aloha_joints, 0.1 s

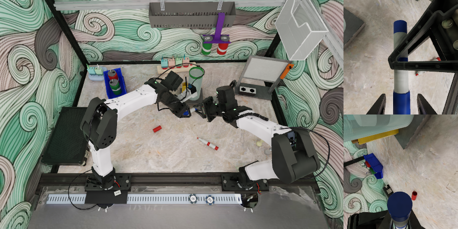R joints 21 80 42 -4 -28 83, 315 -99 129, 45 67 -59, -53 -33 -78, 17. L joints -42 109 86 -41 26 7, 289 -51 131, 0 -59 -81, -82 -47 34, 41. Camera -157 2 876, 51 2 -86, 0 -100 -2
[-0.729, 1.897, 1.504, -0.723, 0.452, 0.124, 0.43, 0.362, 1.394, 0.728, -0.066, -0.483, 1.445, 0.18]

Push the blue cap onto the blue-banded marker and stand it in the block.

[-0.704, 1.855, 1.521, -0.844, 0.463, 0.167, 0.44, 0.361, 1.395, 0.732, -0.087, -0.466, 1.444, 0.00]
